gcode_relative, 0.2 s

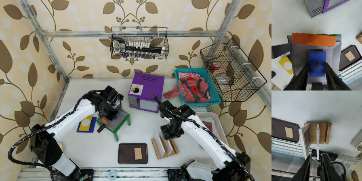R 162 -206 160, -1 5 -100, 26 -96 -5, 27. L 291 102 165, 21 -16 -97, -60 -80 0, 39. Camera -123 -40 907, 63 1 -78, 0 -100 -1

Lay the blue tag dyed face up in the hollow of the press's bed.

T1 G91 G1 X0.0 Y0.0 Z0.0 A0.0 B0.0 C0.0 S26.1
T2 G91 G1 X0.2 Y-0.1 Z0.5 A0.0 B0.0 C0.0 S26.2
